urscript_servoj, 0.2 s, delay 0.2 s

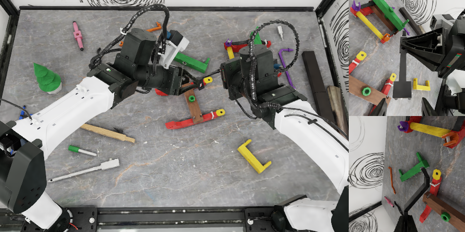R joints 22 84 56 -13 0 90, 392 -147 172, 70 28 -66, -61 -25 -76, 4. L joints -34 103 76 -13 38 -20, 344 -51 197, 16 -85 -51, -59 -50 63, 40. Camera -7 5 853, 36 -2 -93, -1 -100 2
servoj([0.3767, 1.4633, 0.9747, -0.2291, 0.0066, 1.5691]) # right
rq_move(244) # right
servoj([-0.5955, 1.7933, 1.3263, -0.2311, 0.6556, -0.3563]) # left
rq_move(143) # left

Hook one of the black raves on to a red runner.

servoj([0.3762, 1.4633, 0.9758, -0.2388, 0.0083, 1.5673]) # right
rq_move(255) # right
servoj([-0.6386, 1.8664, 1.3633, -0.1867, 0.6111, -0.3893]) # left
rq_move(142) # left
